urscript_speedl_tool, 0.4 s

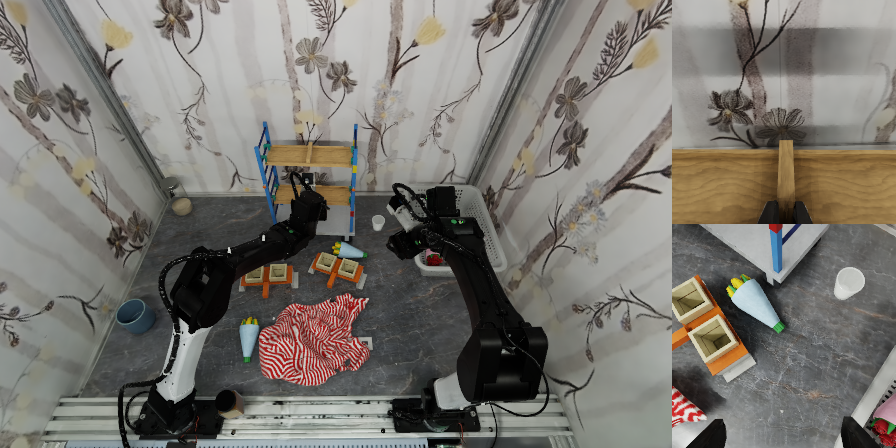R 167 674 497, -36 79 50, 81 0 58, 59. L -76 703 689, 4 27 96, 100 0 -4, 10. Camera 891, 0 77 63, 100 0 0

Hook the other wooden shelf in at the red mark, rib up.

speedl(in_tool([0.000, 0.000, 0.000, 0.00, 0.00, 0.00]), a=5) # right
rq_move(94) # right
speedl(in_tool([-0.027, 0.000, 0.005, 0.00, 0.00, 0.00]), a=5) # left
rq_move(255) # left
